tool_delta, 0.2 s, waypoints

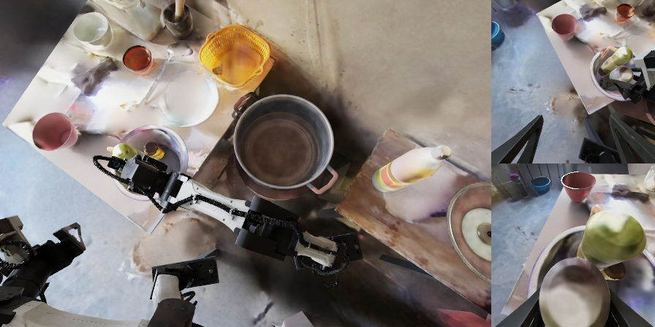R -366 706 141, -73 62 29, 37 -1 93, 61. L -462 547 -42, -31 77 56, 87 -1 50, 93. Camera 826, -5 97 23, 100 5 0

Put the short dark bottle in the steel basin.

R491501505499497500525 L500500500500500500501
